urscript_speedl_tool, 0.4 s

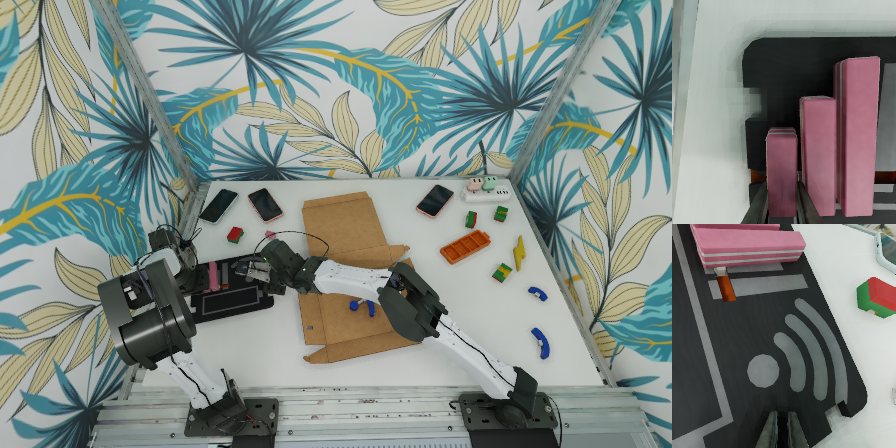R -226 833 479, -66 65 37, 14 -38 91, 6. L -399 825 434, -7 96 25, 97 2 23, 17. Camera 859, -1 78 62, 100 2 0

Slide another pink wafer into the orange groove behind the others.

speedl(in_tool([-0.001, -0.001, 0.001, 0.00, 0.00, 0.00]), a=5) # right
rq_move(239) # right
speedl(in_tool([-0.002, 0.006, 0.003, -0.02, 0.00, 0.00]), a=5) # left
rq_move(250) # left
